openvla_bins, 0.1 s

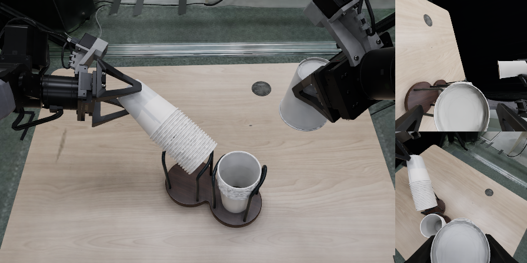R 162 -72 510, -44 -8 89, 77 -54 34, 59. L -122 -61 666, 95 4 30, 30 -33 -90, 91. Camera 718, -3 -56 -83

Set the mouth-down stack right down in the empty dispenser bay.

128 128 128 128 128 128 160 130 128 128 128 129 129 255
